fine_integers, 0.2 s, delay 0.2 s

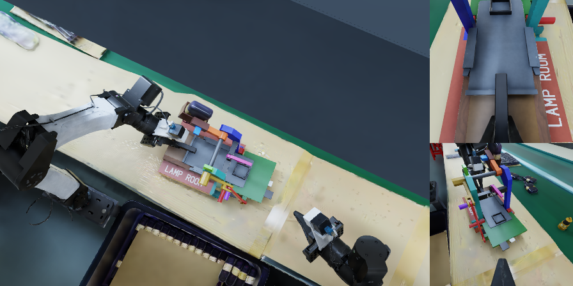R 208 -170 205, 37 83 -41, 91 -41 0, 0. L 263 198 68, 4 -72 -70, -100 -6 1, 14. Camera 64 -26 1053, 24 12 -96, 45 -89 0
20836,-17047,20471,-18758,-12168,-12149,0,26339,19785,6761,18124,-16992,7558,1402

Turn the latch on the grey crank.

20840,-17045,20455,-18757,-12169,-12151,0,25824,25617,6722,18326,-17038,7463,0
